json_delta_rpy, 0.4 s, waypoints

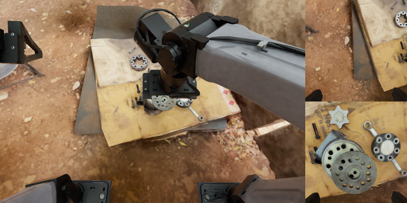R 283 -36 153, 26 2 -97, 2 -100 -2, 92. L 274 285 321, 48 0 -88, 1 -100 0, 92. Camera 56 0 547, 44 2 -90, 1 -100 -1

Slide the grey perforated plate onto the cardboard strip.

{"right": {"position": {"x": 5.5, "y": 5.6, "z": -52.2}, "rotation": {"roll": -0.1, "pitch": 0.4, "yaw": -0.6}}}
